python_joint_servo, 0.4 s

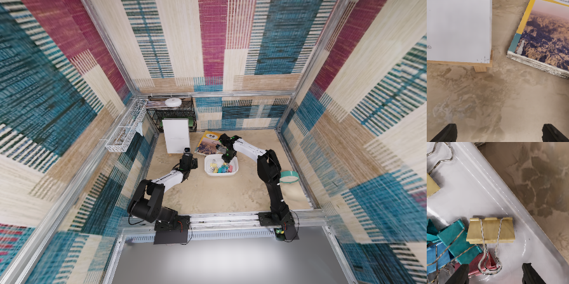R joints 34 126 106 -63 2 -16, 384 -58 70, 11 4 -99, 75 -66 6, 45. L joints -19 84 37 6 -15 -14, 376 219 92, 76 1 -65, 1 -100 0, 73. Camera -111 51 901, 63 -1 -78, -4 -100 -2
right.servo_j([0.587, 2.192, 1.857, -1.105, 0.041, -0.272])
right.gripper.move(0.045)
left.servo_j([-0.339, 1.467, 0.651, 0.099, -0.268, -0.243])
left.gripper.move(0.073)

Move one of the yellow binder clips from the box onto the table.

right.servo_j([0.593, 2.219, 1.855, -1.098, 0.009, -0.286])
right.gripper.move(0.007)
left.gripper.move(0.072)
